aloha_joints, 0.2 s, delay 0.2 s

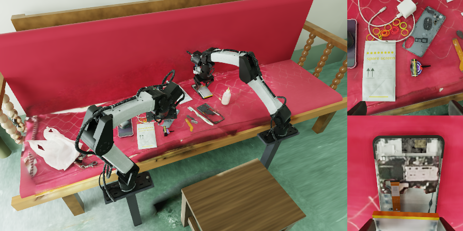R joints 23 146 133 -70 2 20, 478 -198 38, 13 1 -99, 6 -100 0, 62. L joints -65 72 61 -55 -27 -45, 187 176 186, 57 -14 -81, -24 -97 0, 84. Camera -549 413 925, 67 -27 -69, -38 -93 0
[-1.140, 1.252, 1.067, -0.959, -0.472, -0.792, 0.89, 0.410, 2.543, 2.318, -1.225, 0.041, 0.348, 0.66]

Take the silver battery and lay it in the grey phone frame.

[-1.140, 1.231, 1.089, -1.053, -0.501, -0.868, 0.89, 0.407, 2.554, 2.320, -1.216, 0.050, 0.349, 0.22]
